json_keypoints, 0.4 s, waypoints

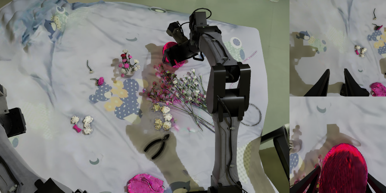R 551 -129 35, 30 42 -86, 49 -84 -24, 91. L 239 383 202, 34 9 -94, 25 -97 0, 36. Camera -27 33 886, 43 -3 -90, -8 -100 0
{"right": {"points": [514.7, -179.2, 137.6, 523.3, -82.5, 47.8, 577.8, -176.0, 21.4]}, "left": {"points": [197.9, 373.1, 314.2, 246.1, 356.1, 202.0, 232.1, 410.7, 201.9]}}

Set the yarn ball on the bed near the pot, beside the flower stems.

{"right": {"points": [507.6, -184.9, 198.9, 519.0, -88.3, 109.1, 572.3, -183.0, 83.5]}, "left": {"points": [197.8, 373.0, 314.1, 246.1, 355.9, 202.0, 232.0, 410.9, 201.9]}}
